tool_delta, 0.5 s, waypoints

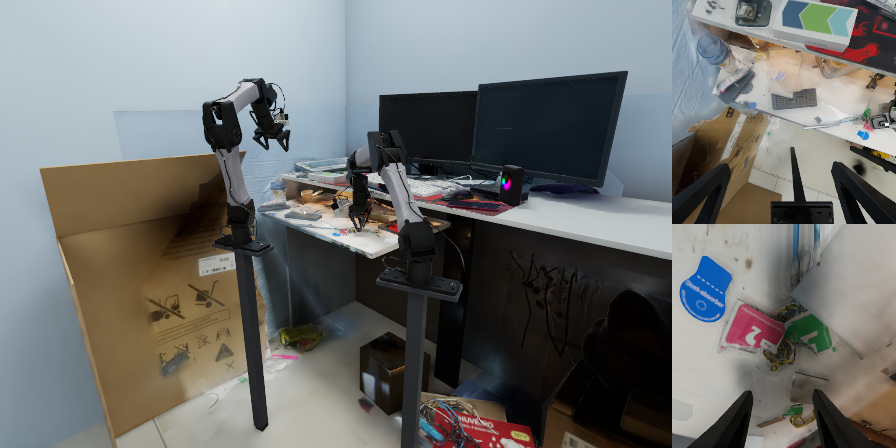R 85 424 1272, 1 100 -1, 33 1 95, 56. L -235 133 1397, 22 88 43, 87 3 -50, 92. Camera 450, -1 31 95, 100 2 0

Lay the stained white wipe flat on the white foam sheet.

R498521505500500505507 L500500500
